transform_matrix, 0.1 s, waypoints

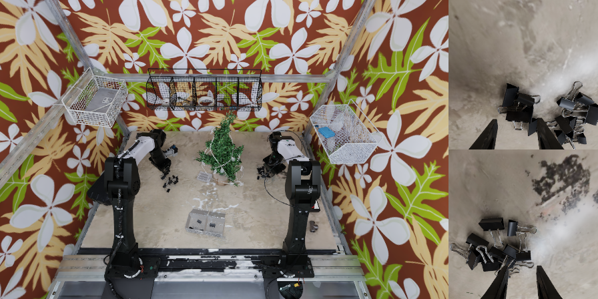R 420 -298 44, 0 2 -100, -81 -59 -1, 30. L 451 269 33, 1 -1 -100, -64 -77 0, 38. Camera -116 -51 891, 64 0 -77, 0 -100 0
right matrix: 0.588 -0.809 0.001 0.420 -0.808 -0.588 0.020 -0.298 -0.015 -0.013 -1.000 0.044; gripper: 0.030
left matrix: 0.766 -0.643 0.012 0.451 -0.643 -0.766 -0.011 0.269 0.016 0.001 -1.000 0.033; gripper: 0.038

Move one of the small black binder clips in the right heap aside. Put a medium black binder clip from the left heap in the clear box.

right matrix: 0.599 -0.801 -0.008 0.421 -0.800 -0.599 0.011 -0.299 -0.014 -0.001 -1.000 0.030; gripper: 0.031
left matrix: 0.771 -0.636 -0.001 0.449 -0.636 -0.771 -0.005 0.270 0.002 0.004 -1.000 0.023
